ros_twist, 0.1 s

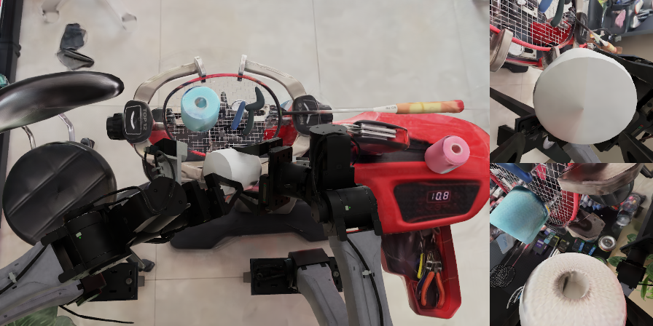R 186 -80 1178, 32 76 -56, -87 -1 -50, 80. L 138 -39 1195, 35 -74 -58, 10 -58 81, 92. Camera -3 2 1932, 26 -12 -96, -3 -99 11

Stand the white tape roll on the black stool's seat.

right_twist: {linear: {x: 0.000, y: 0.000, z: 0.000}, angular: {x: 0.00, y: 0.00, z: 0.00}}
right_gripper: {position: 0.063}
left_twist: {linear: {x: 0.106, y: 0.002, z: -0.010}, angular: {x: 0.00, y: 0.00, z: 0.00}}
left_gripper: {position: 0.092}
